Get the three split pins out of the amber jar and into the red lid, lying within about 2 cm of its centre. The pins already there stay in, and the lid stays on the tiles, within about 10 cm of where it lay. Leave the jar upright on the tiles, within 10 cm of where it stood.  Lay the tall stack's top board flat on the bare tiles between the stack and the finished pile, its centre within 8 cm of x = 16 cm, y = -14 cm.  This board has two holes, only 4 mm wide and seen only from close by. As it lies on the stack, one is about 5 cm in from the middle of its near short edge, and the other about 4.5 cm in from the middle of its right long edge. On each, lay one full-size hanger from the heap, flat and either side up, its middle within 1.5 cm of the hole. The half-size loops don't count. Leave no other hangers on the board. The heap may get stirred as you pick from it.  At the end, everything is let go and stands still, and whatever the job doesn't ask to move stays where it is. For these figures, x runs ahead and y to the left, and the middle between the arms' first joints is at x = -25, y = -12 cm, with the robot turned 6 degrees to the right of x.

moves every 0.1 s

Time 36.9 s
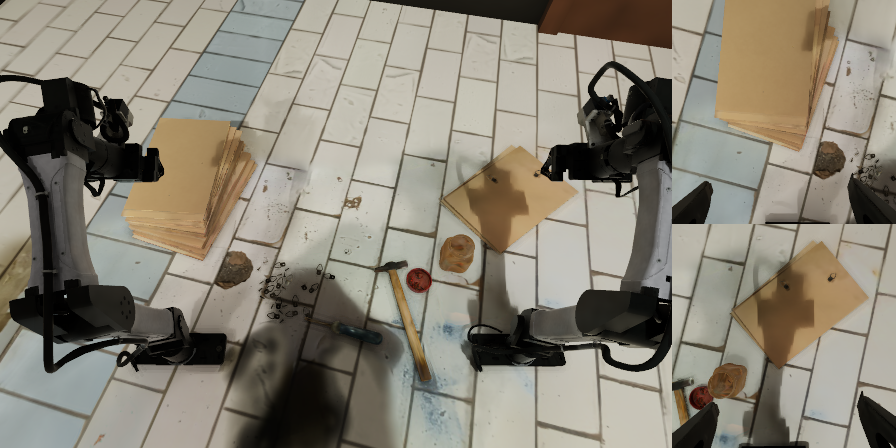C560 R613653370498587549600501501092 L399656369500589546600499502092

R497509501498505506500
R493517502496511512500
R490524502495515517500
R487525503495518520500
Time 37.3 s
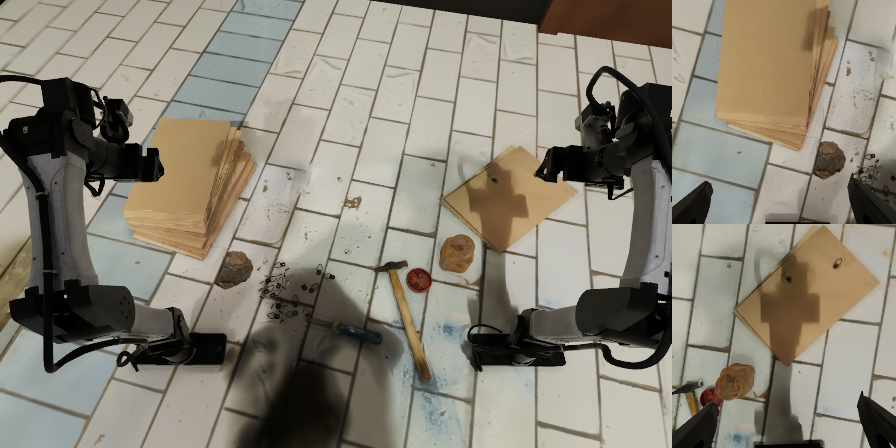C560 R612659370495589545599510491092 L399656369500589546600499502092

R486525502495519522500
R485524501495520522500
R484523500494520522500
R484522499494520522500
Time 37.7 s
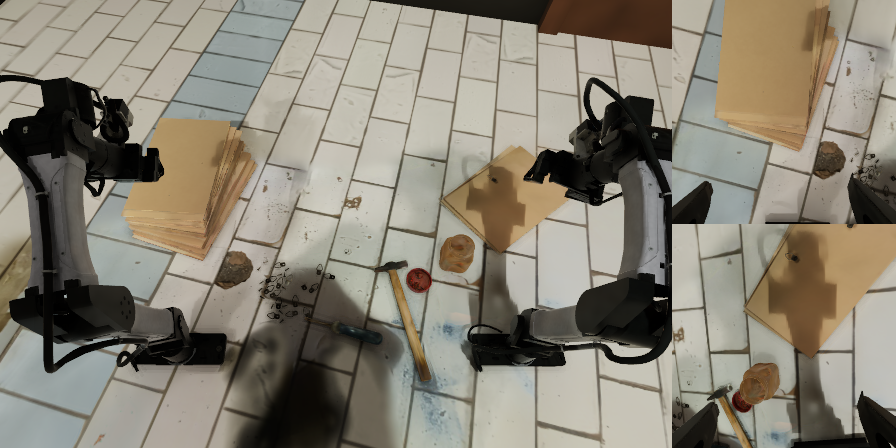C560 R608668370486591539592526472092 L399656369500589546600499502092

R484521499494520522500
R484521498493521521500
R485520496492521521500
R485519496492521521500
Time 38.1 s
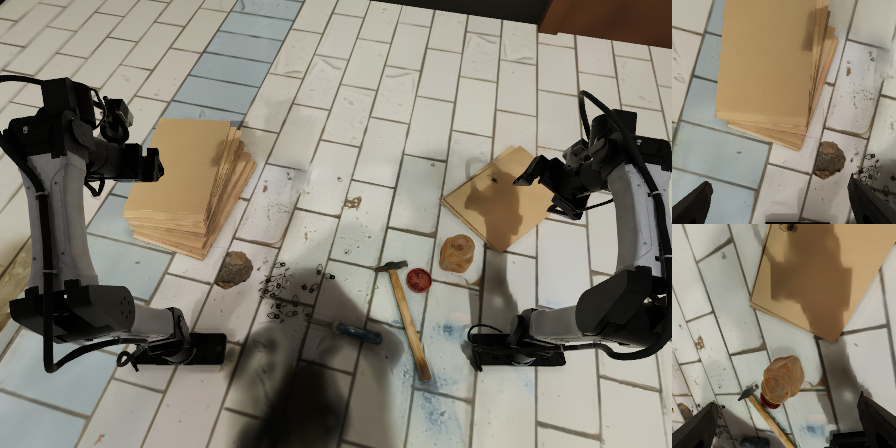C560 R604676369476591534579538453092 L399656369500589546600499502092

R485519495492521520500
R485519495491522520500
R485518493490522519500
R485516493490522519500
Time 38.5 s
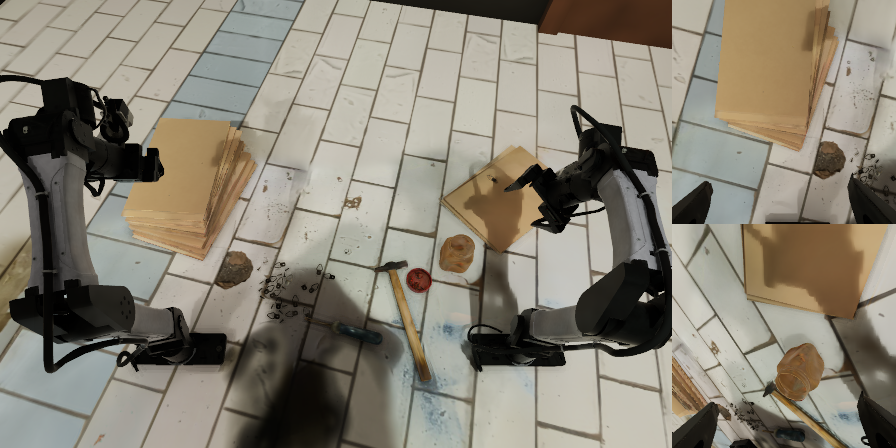C560 R600684367467590528561543434092 L399656369500589546600499502092

R486516493490522519500
R485516492490521519500
R485515491489521518500
R485514491489521518500
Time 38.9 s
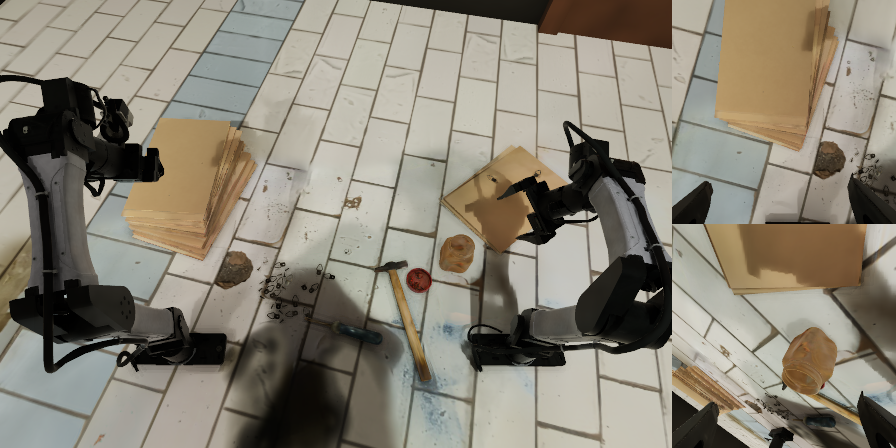C560 R596691365459588524540541418092 L399656369500589546600499502092

R486513491489522517500
R486513490488522517500
R485512490487521517500
R485512490487521517500
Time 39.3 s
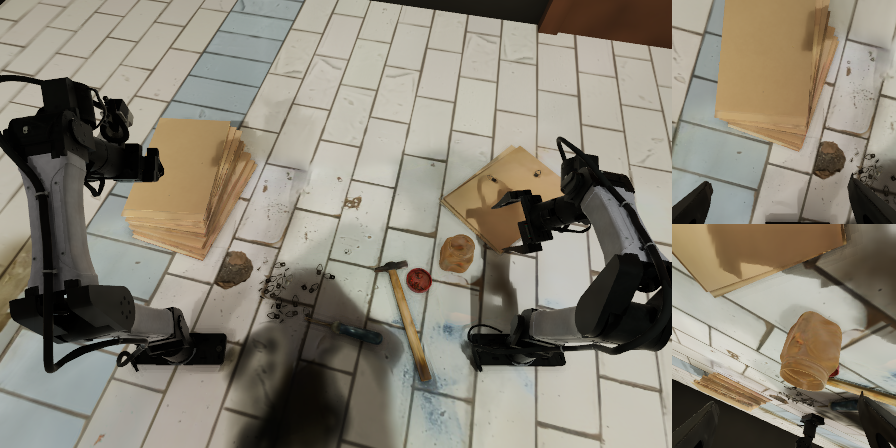C560 R592697361451585520518532407092 L399656369500589546600499502092

R486512489486521516500
R486512488485521516500
R490505493490516512500
R491504493491515511500
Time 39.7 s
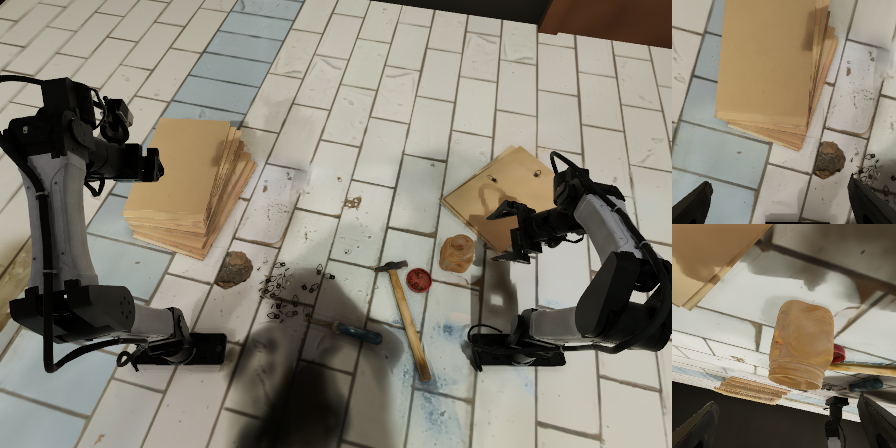C560 R589702357444581516499519402092 L399656369500589546600499502092

R491504494492514510500
R491506492491513510500
R493502495494510508500
R494501496495509507500
